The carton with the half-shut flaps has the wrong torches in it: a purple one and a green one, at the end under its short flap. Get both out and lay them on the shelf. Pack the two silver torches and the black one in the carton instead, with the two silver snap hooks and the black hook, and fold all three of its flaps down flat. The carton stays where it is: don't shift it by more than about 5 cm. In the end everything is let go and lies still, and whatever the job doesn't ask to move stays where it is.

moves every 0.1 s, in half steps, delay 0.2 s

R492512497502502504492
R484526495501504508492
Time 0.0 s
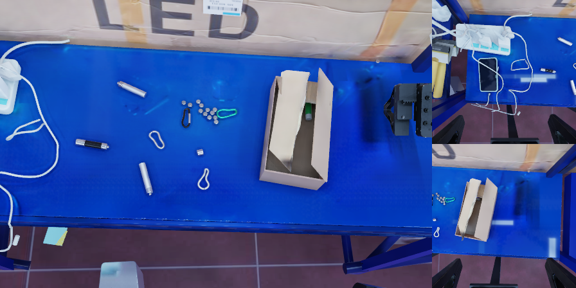C568 R584645318498589546600501502095 L408647316500589545600500499095

R469546490505508514474
R457554491509512521479
R452546495512512523489
R452544501516514525477
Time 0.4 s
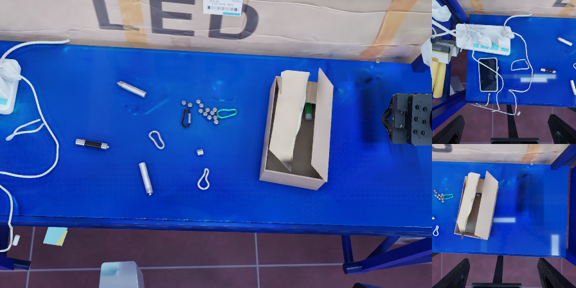C568 R581654315496590543600505499067 L408647316500589545600500499095

R449546506518516527477
R448550504516516529487
R445548506516516529476
R445548508518518531477
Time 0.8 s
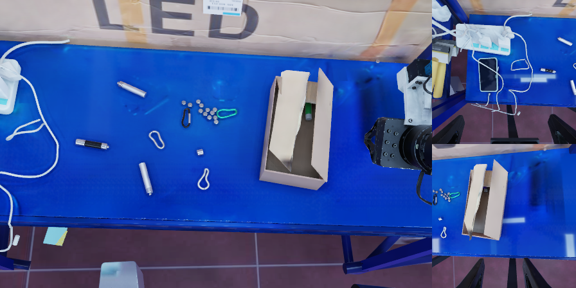C568 R574665312490588546599515494044 L408647316500589545600500499095

R447548508518518529488
R449550512516518531485
R452546521518518529485
R456542523516516527493
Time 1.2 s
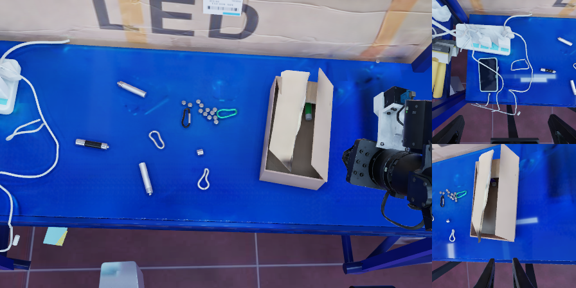C568 R566677310483585550596526487013 L408647316500589545600500499095

R466522524515512521500
R474510528515510517500
R480508531515508515500
R480516525513506511500
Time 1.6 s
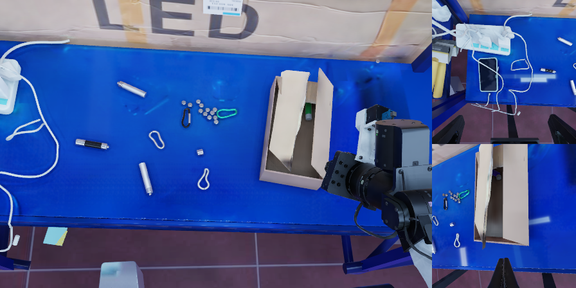C568 R561685311479582553592535483003 L408647316500589545600500499095

R482514521511504509500
R482508521511502509500
R488502521510504507500
R489504519508504507496
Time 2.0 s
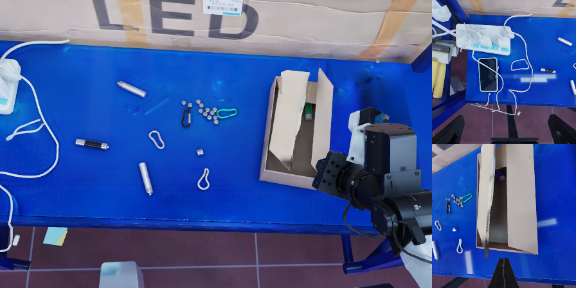C568 R558689313477580556590539482003 L408647316500589545600500499095

R489508517506502506500
R491510515506502504500
R491510513506502504500
R493502512506502504500
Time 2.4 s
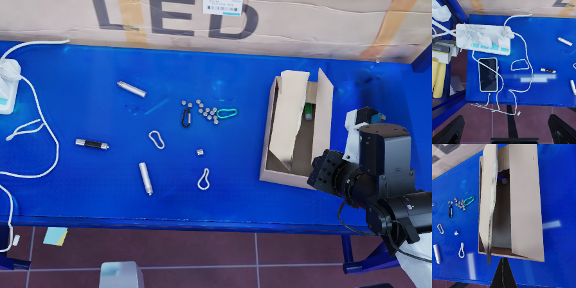C568 R557691314476578557589541482000 L408647316500589545600500499095

R495498510506502504500
R495496510
R497496508
R498498506
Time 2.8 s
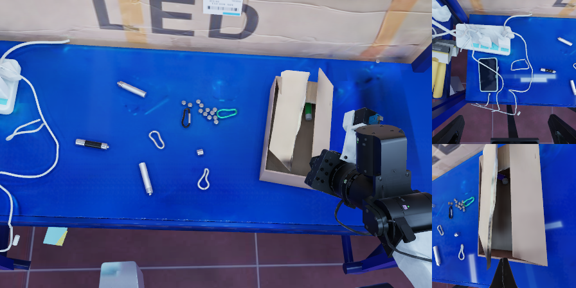C568 R557692315475577558589542482000 L408647316500589545600500499095

R498498506
R498498504
R498498504
R498500504
R498498504
R498498504
R498498504
R498498504
R498498504
R498500504
hold
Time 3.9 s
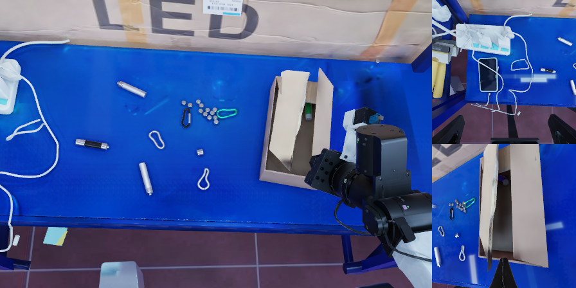C568 R557692315475577559589543482000 L408647316500589545600500499095

hold
hold
hold
hold
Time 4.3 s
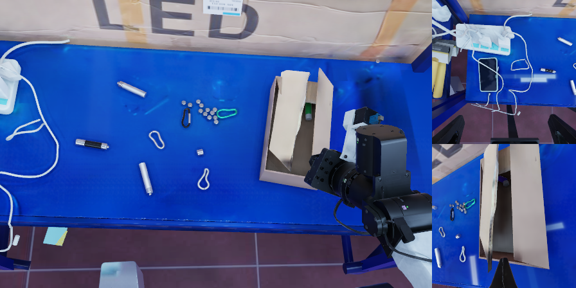C568 R556692316475576560588543482000 L408647316500589545600500499095

hold
R496510506
R493518510
R489530515
R486534521
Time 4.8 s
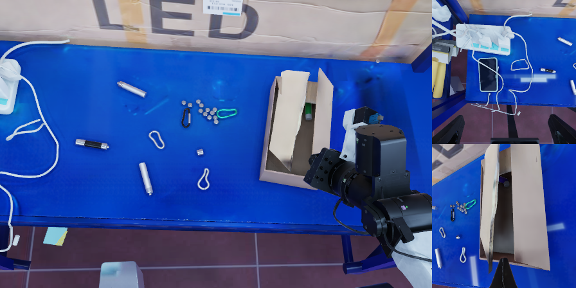C568 R556693316475576559588543482000 L408647316500589545600500499095

R486534525502500498500
R488532529
R488522531506500498500
R486516533508502501500
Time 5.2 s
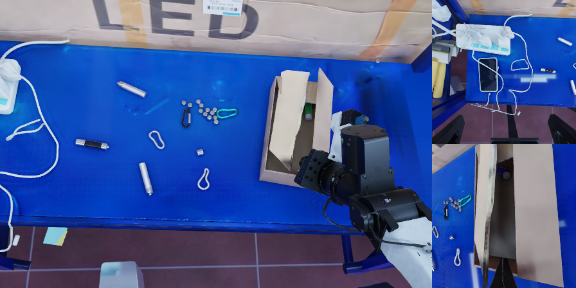C568 R553700318474578557589543482000 L408647316500589545600500499095

R480496531508502501500
R476480526506502498500
R474466526507504492500
R470452532507504488500
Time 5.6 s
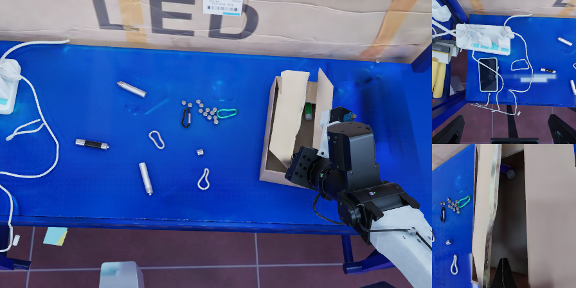C568 R550703320474578557589542483000 L408647316500589545600500499095

R464450534507506482500
R468458530504508474500
R470474528500510468500
R474484526501512464500
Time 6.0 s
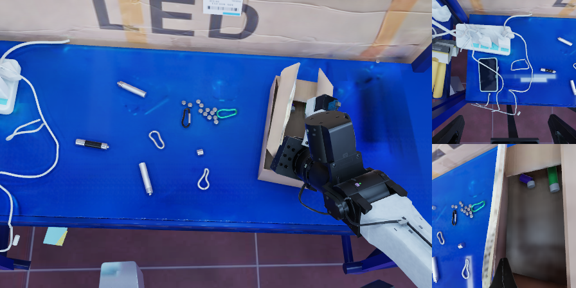C568 R542697325477577560592538487000 L408647316500589545600500499095

R478496525501512464500
R482502523501512464500
R500500522501512464500
R513498519503510464500
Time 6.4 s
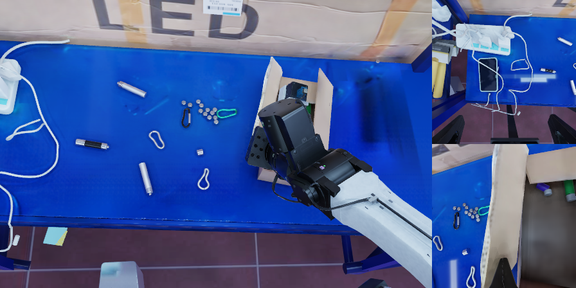C568 R535696328490580559596523486000 L408647316500589545600500499095

R547492513505510460500
R574492509505510456500
R594504509503510452500
R604516507504508450500
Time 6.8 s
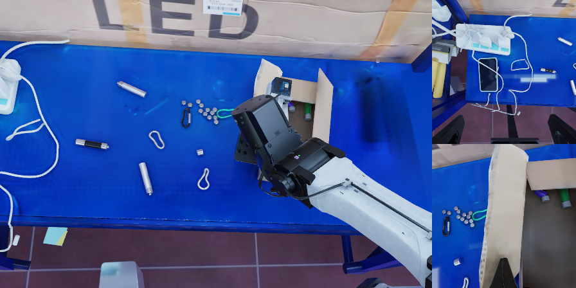C568 R537697330503579561598509483000 L408647316500589545600500499095

R586518502501508460500
R578520502501506462500
R570512509503504464500
R574508509502504468500
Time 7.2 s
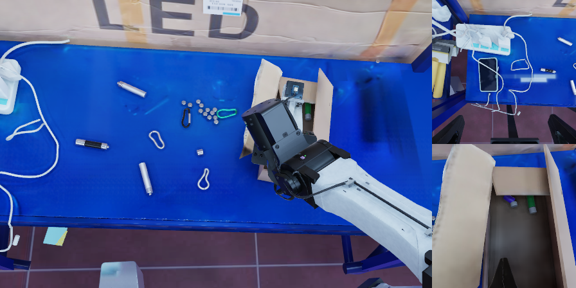C568 R548699331518577561598492480000 L408647316500589545600500499095

R572504505500504472500
R566494505500502478500
R562486504499500482500
R560470506501498486500
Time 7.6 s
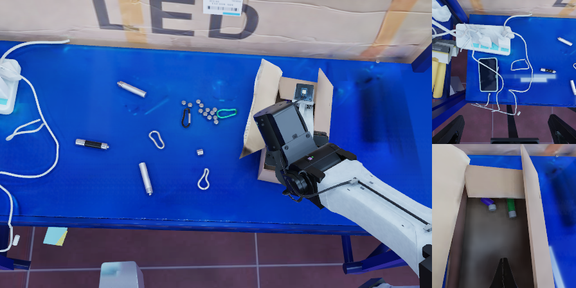C568 R558702331528575560596482478000 L408647316500589545600500499095

R560460504501498490500
R562468498500498496500
R557478494500496500500
R541490491498494502500
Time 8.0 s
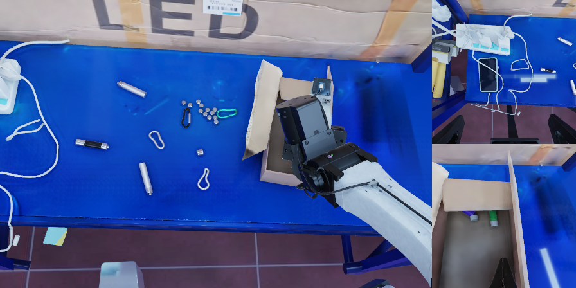C568 R566696333531572562595481476000 L408647316500589545600500499095

R530498494500492506500
R522502498502492506500
R522502498503492508500
R518500499504492506500
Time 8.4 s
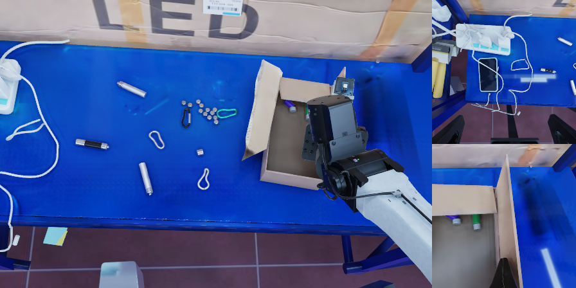C568 R573696332528573562596484476000 L408647316500589545600500499095

R512496503504494504500
R510498503504494504500
R512500503504494504500
R516502501504494506500
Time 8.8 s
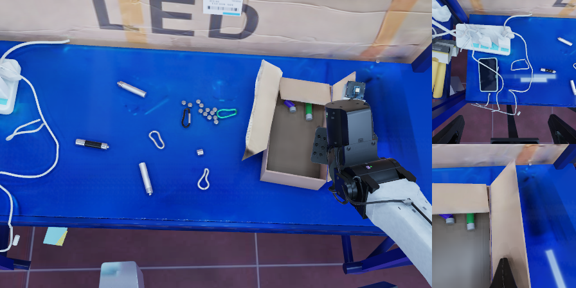C568 R575697332524573564597488477000 L408647316500589545600500499095

R512500501504496504500
R506496502
R502494502
R502492502
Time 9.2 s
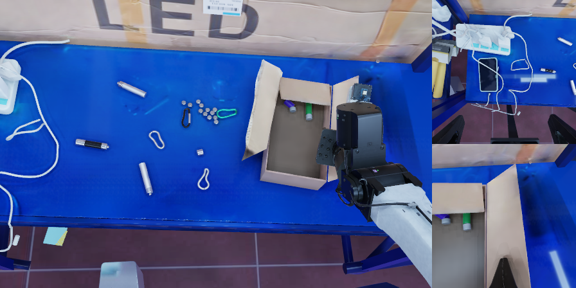C568 R577698332522573565597491478000 L408647316500589545600500499095

R504492500
R504492500
R504492500
R504492500
R504494500
R504494500
R504494500
R504494500
R504494500
R504494500
R502496500
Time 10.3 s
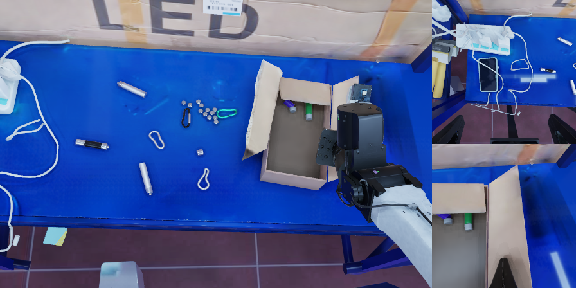C568 R577698332521573565597491479000 L408647316500589545600500499095

hold
hold
hold
R487494507502498502500
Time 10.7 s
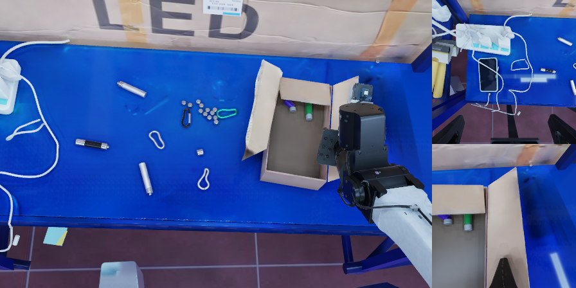C568 R577697332521572566597491479000 L408647316500589545600500499095

R475490512504496506500
R450494527505494510500
R429498539509494515500
R422508551509496517500
R426512557511500517500
R446514560511504513500
R459514563511506509500
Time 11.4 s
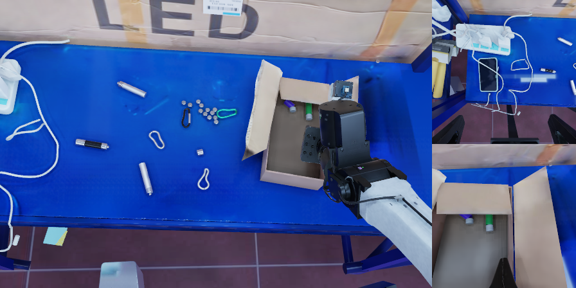C568 R566701336513573567599496485000 L408647316500589545600500499095

R473512564510508507500
R481510567510508505500
R487498565510506503500
R494490562510506503500
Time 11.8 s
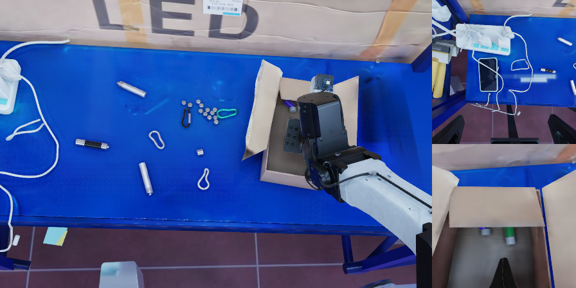C568 R561707343511573567599499485000 L408647316500589545600500499095

R498468552508504503500
R499452544506504500500
R503446540
R505444536
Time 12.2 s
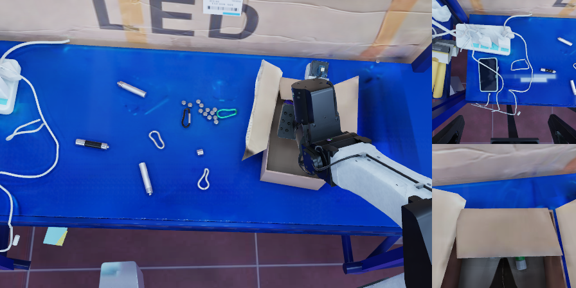C568 R560704350511571570599501484000 L408647316500589545600500499095

R509448541
R509460541
R509480543494500498500
R507500543492498497500
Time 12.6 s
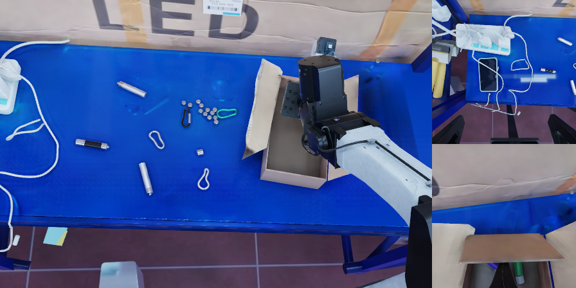C568 R561694358512568573598502482000 L408647316500589545600500499095

R506512528490498497500
R504516524490498499500
R502514524492498499500
R502514526
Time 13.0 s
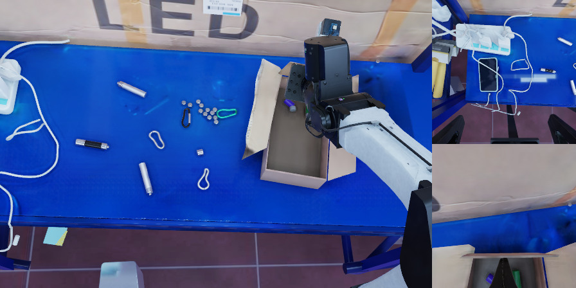C568 R562693363512569572598502482000 L408647316500589545600500499095

R502514524
R501512518
R501508518
R501508520
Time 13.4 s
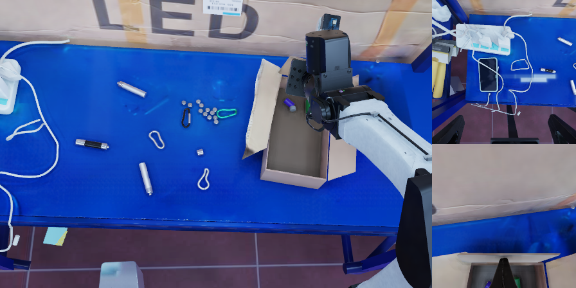C568 R562694366511570571598502483000 L408647316500589545600500499095

R502510524
R500510522
R501510516
R499506510
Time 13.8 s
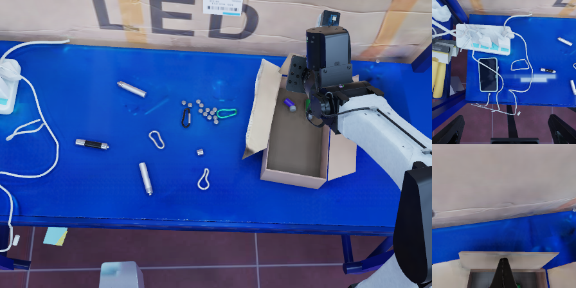C568 R563694368511570571599502483000 L408647316500589545600500499095

R499506508
R499506510
R499506510
R499506508
R499506508
R499506508
R499506508
R499506508
R500506506
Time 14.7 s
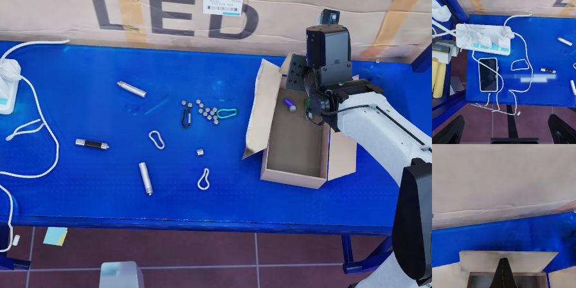C568 R563694368511570571599502483000 L408647316500589545600500499095

R500506502
R500504500
hold
hold
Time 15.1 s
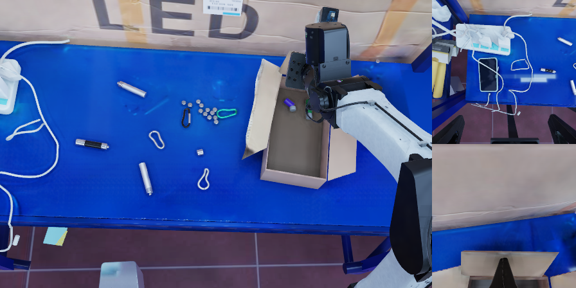C568 R563695369511570570599501483000 L408647316500589545600500499095

hold
hold
R499492492
R497482486
R500478468494502502514
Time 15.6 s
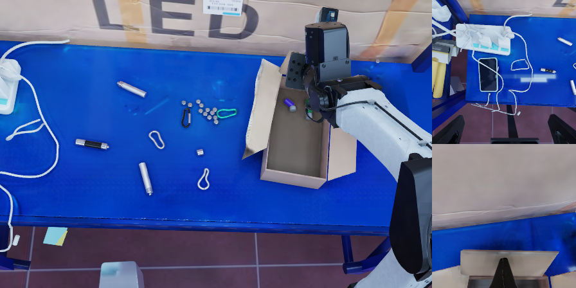C568 R563695369511571570599501483000 L408647316500589545600500499095

R501470452488504503508
R507476434477506506513
R511484427469508510506
R508492442475508508505
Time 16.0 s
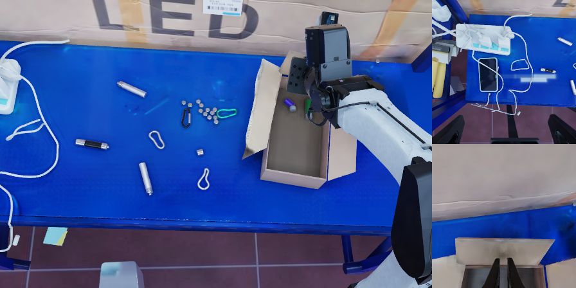C568 R564695364512576564598499483011 L408647316500589545600500499095

R510512445473508508509
R508520448473508508509
R505516456477508508505
R504518468481508509505
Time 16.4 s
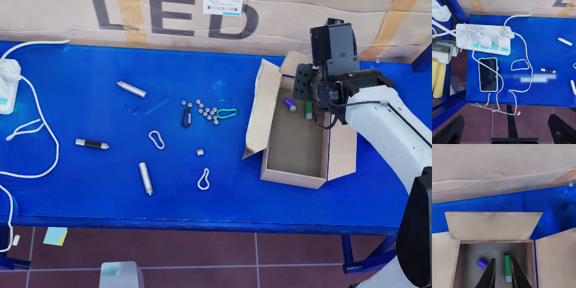C568 R565697356511585552598499481024 L408647316500589545600500499095

R502522478483506507505
R499528482486506505500
R499528484488506505500
R499524486490506503500
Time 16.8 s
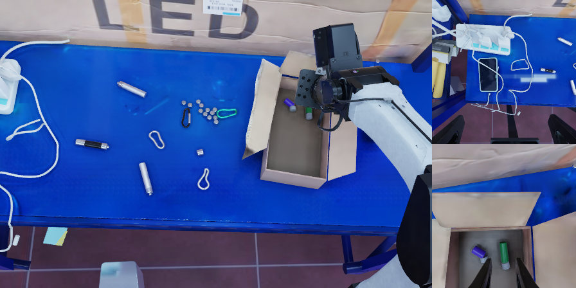C568 R566700353510589545598500479028 L408647316500589545600500499095

R499522488492506503500
R501522490492506503500
R501520490492504503500
R501514492494504504500
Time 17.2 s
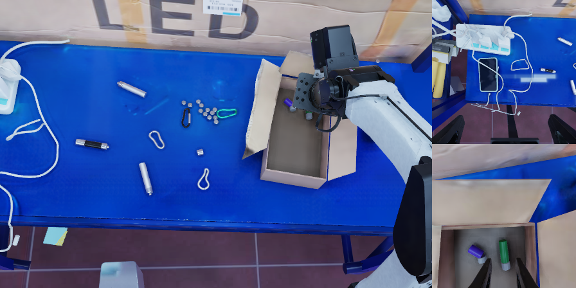C568 R565703352509591541598500478028 L408647316500589545600500499095

R500508494496504502500
R498502494
R498502494
R498502494
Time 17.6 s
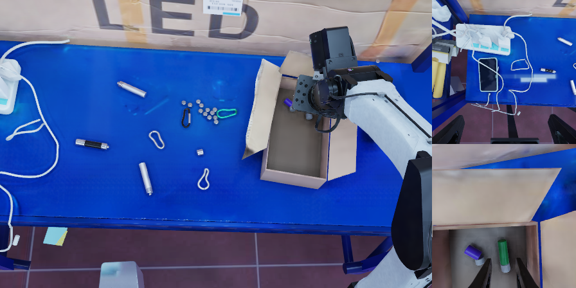C568 R565704352509591540597500478028 L408647316500589545600500499095

R498502494
R498502494
R498502494
R498502494
R498502494
R500502496
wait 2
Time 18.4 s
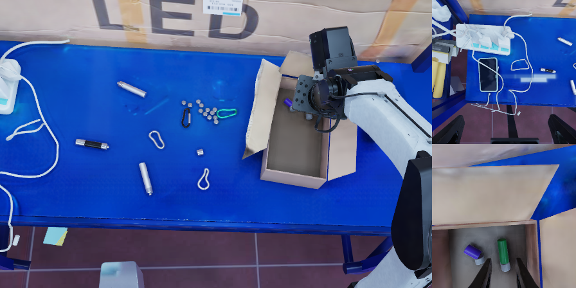C568 R566705351509592539597501476028 L408647316500589545600500499095

hold
R498506496
R498512496
R500514494500498500500
R500520494
R500526494
R498524494500496500500
R498526496
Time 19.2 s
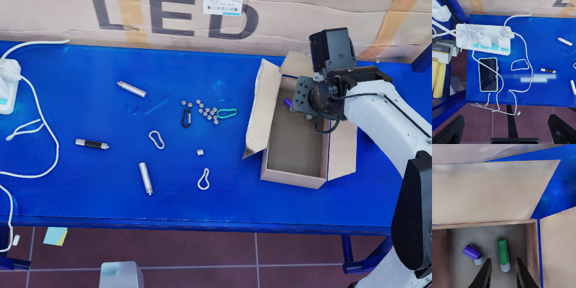C568 R566706351509592539597501476028 L408647316500589545600500499095

R498528496
R498526496
R498528498
R498526498
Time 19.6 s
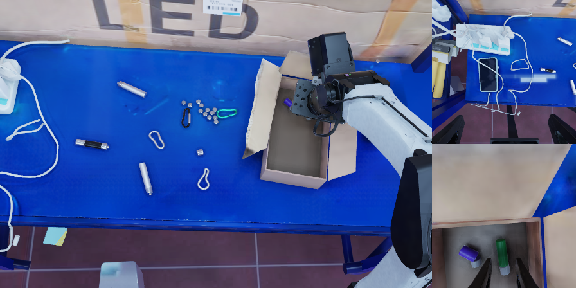C568 R566708350509592538597501476028 L408647316500589545600500499095

R498526498
R498528496
R498528498
R498526498
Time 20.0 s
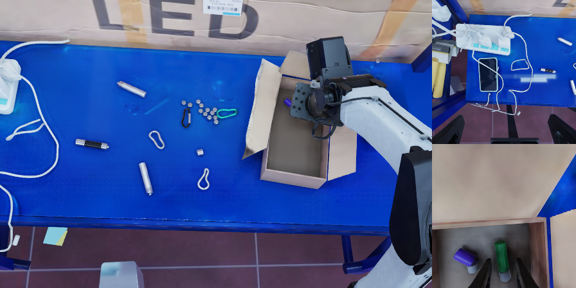C568 R566711350509592538597501476028 L408647316500589545600500499095

R498526498
R498526496
R498530494
R500500500500500500500
